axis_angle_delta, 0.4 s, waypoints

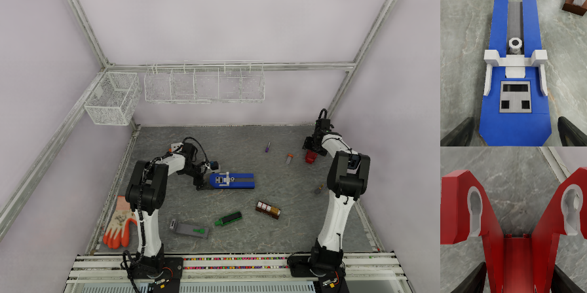R 536 -442 44, 44 -24 -87, -47 -88 1, 68. L 361 96 36, -1 -72 -70, -100 1 1, 89. Camera -118 54 881, 63 0 -78, -1 -100 -1

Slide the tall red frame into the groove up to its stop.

right position: 0.1 0.1 0.1; rotation: 0.49 -0.27 0.83 0.9; gripper: 6.9
left position: 0.1 -0.4 -1.2; rotation: 0.87 -0.48 0.11 1.1; gripper: 9.1
